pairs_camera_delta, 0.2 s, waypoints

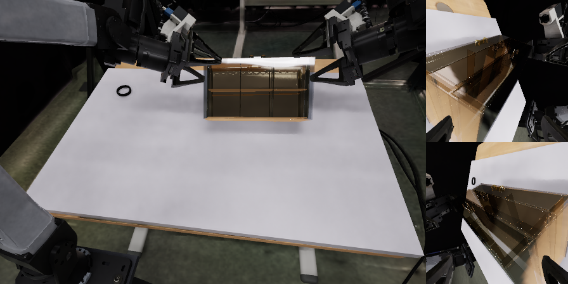R 197 -159 483, -75 12 65, 65 31 70, 93. L -13 -154 498, 92 15 36, 37 -13 -92, 93. Camera 483, -8 -60 -80

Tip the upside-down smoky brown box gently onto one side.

R: position x=-34 y=+11 z=-42 rotation rx=+9.5 ry=-7.3 rz=-2.5 | L: position x=+17 y=+8 z=-46 rotation rx=+13.7 ry=+7.0 rz=-0.3
